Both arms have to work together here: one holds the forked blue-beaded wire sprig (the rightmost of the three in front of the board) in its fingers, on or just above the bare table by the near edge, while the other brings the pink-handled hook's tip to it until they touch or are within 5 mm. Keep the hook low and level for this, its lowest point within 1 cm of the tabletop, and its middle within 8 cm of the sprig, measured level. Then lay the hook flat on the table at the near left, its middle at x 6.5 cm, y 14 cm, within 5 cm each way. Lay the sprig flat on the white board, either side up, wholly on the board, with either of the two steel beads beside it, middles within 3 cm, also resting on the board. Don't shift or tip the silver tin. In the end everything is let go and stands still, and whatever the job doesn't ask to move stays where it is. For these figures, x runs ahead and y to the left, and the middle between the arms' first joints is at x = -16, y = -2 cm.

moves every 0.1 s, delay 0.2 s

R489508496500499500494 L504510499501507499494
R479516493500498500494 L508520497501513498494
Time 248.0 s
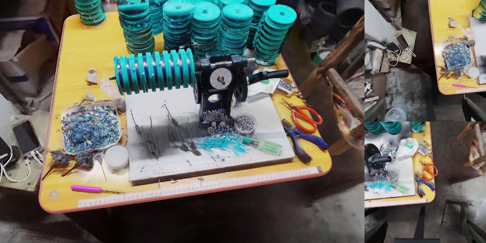C558 R581569312494588546600504505092 L405563307502585552600497502092

R472520489500499500491 L513526496503520497491
R470518487501500500494 L515523494505524497494
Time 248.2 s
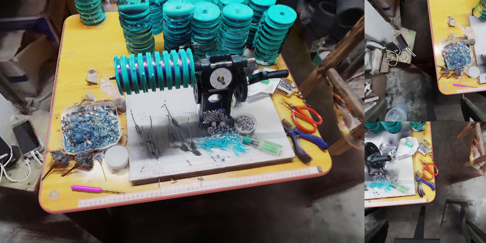C558 R578572312493589545600504507087 L406568307505586550600496498086

R471518487501501499491 L517521494506527497491
R473520488501501499494 L518521495507528497494
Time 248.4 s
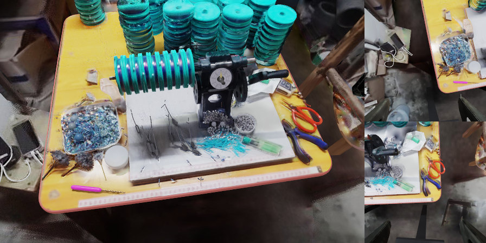C558 R572576310491589544599505510081 L407573306511586550599494488081

R474521489501502499491 L518522496507529496491
R474521490501502499494 L519521496508529496494
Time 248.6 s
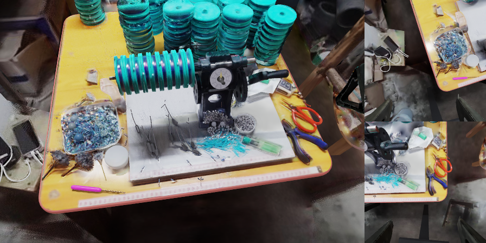C558 R567580308491589544599504513075 L410578305519585549597492476075

R474520490501502500491 L519520497508530496491
R475520490501503500494 L519520497509529496494
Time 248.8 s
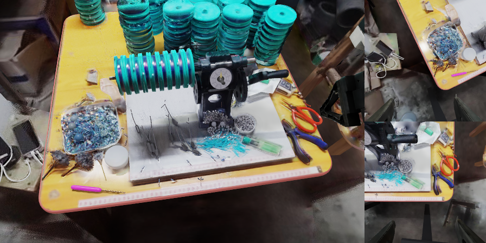C558 R561584306490590543599503515070 L412583304527584546592490463069

R475521490501503500491 L519520498509529496491
R475521491502503500493 L519522498508529495494
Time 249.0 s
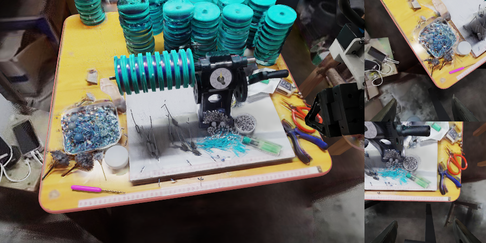C558 R556588305490590542599503516064 L414587303535583543586489450063

R475522492502503500491 L518523498508529495491
R476522492502503500494 L517525499508528495493
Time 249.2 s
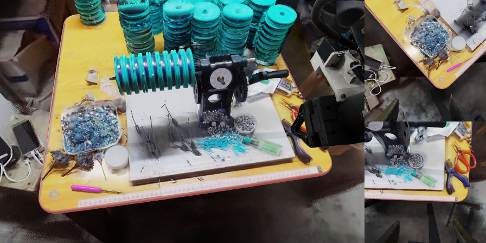C558 R551593303490590542598503518058 L417591302543581539578488439058

R476522492502503500491 L517524499508528495491
R476523493501502499494 L518524499508528495494
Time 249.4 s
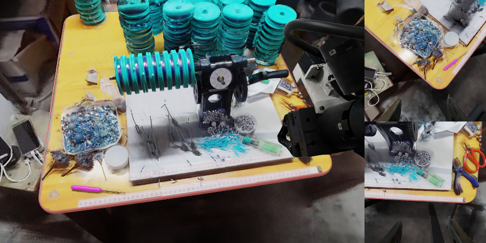C558 R546597301489590542598503519052 L419596301550580534569487428051

R476525494501502499491 L518524498509528494491
R475527494500502499493 L519524498509528494494
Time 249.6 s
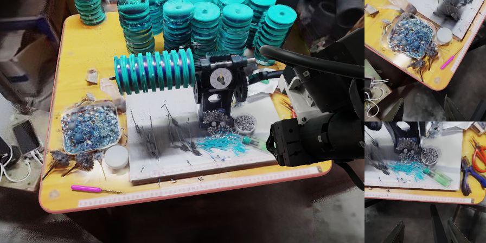C558 R541600300488590542598503520046 L421601300556578528558487420046

R476527494500502499491 L520523498509528494491
R476527495501502499494 L521523498509528494494
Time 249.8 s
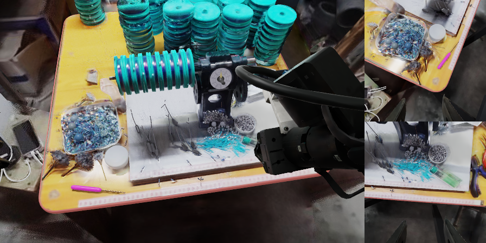C558 R536605299488590542598503521040 L423606299561576521547487413040

R477528496501501499491 L521523498508528494491
R477529495501501498494 L521524498508527494494
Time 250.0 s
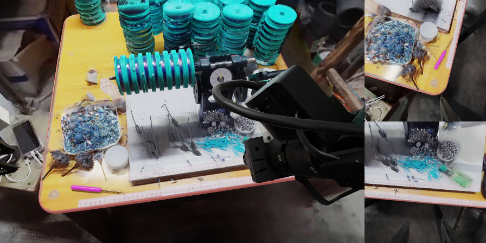C558 R532610298488590541597503522035 L426610299565575514534488407034

R478530496500501498500 L522524498508527494500
R478530497500501498500 L522524497508526494500
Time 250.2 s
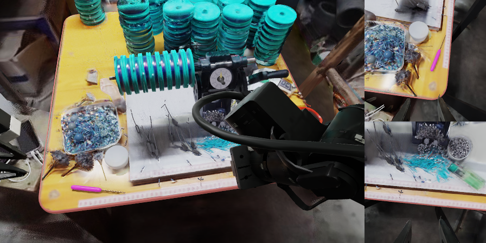C558 R527615297488590541597503524029 L429615298568573506520489403029

R481530498501501499500 L522522497507523494500
R483528499 L520520497506518495500
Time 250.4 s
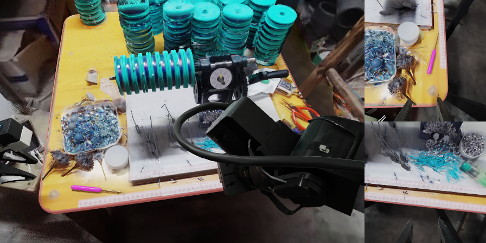C558 R523620296488591540597502524029 L432619297570572498506490401029

R489522499501501498500 L517515498505513495500
R492518500 L516512498503508496500
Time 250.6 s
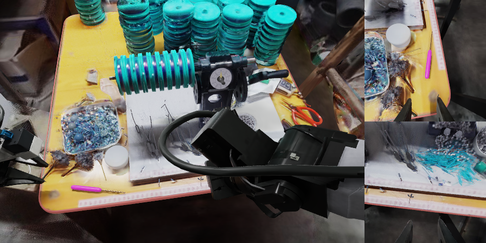C558 R519625296487591540597503525029 L434623297570571492495494400029

R493515501 L515511498502504496500
R494514501 L515510498500501496500
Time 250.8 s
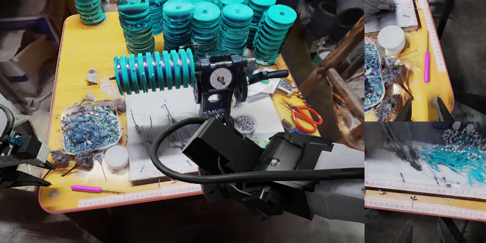C558 R517628296488591540597502525029 L436625296570571490490496401029

R495512500 L514508497499500496500
R498508500 L511505498498499496500
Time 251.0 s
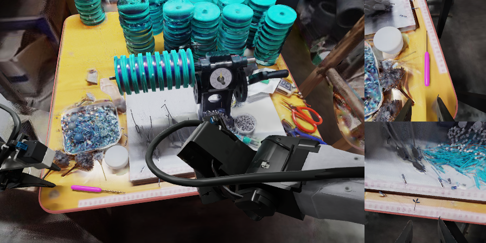C558 R516630296488591540597502525029 L438627296570571489487498401029

R498507501 L510504498498498497500
R498507501 L510505499498498497500
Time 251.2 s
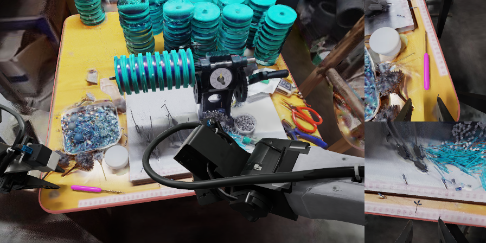C558 R515632296488591540597502525029 L439629296570571489486498401029

R497509501 L511505498498498497500
R498508500 L510503498498498497500
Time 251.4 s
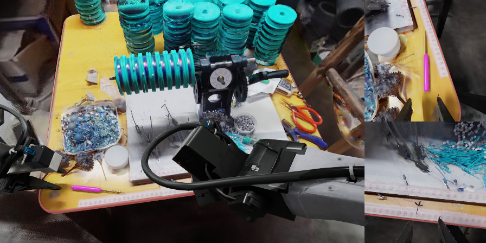C558 R515632297488591540597502524029 L440630296570571489487498401029

R499507500 L510502498497498496500
R499506501 L509502499498498496500
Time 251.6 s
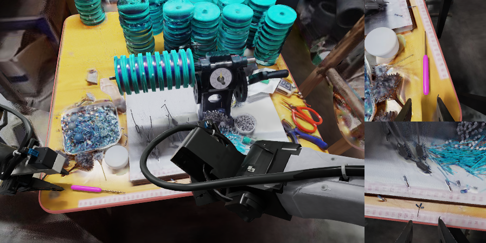C558 R514634297488591540597502524029 L441631295569571489486497401029

R500504501 L508501499498498496500
R501503500 L507500499498498497500
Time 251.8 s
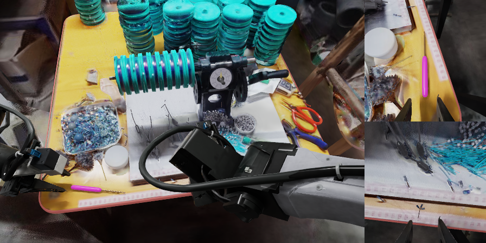C558 R514634297488591540597502524029 L441631295570571489487497401029

R501502500 L506499499498498497500
L506499499498498497500
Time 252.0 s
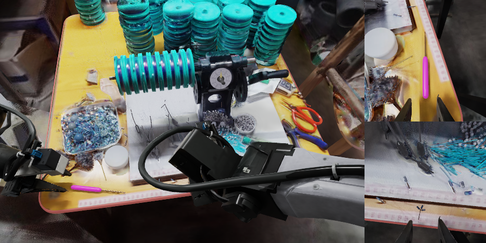C558 R514635297488591540597502524029 L441631295570571489487497401029

L506499499498499497500
L505499500499499497500
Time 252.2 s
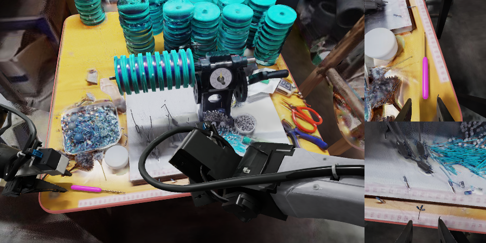C558 R514635297488591540597502524029 L441631295570571489487497401029

L505499500499499497500
L505499501499499497500
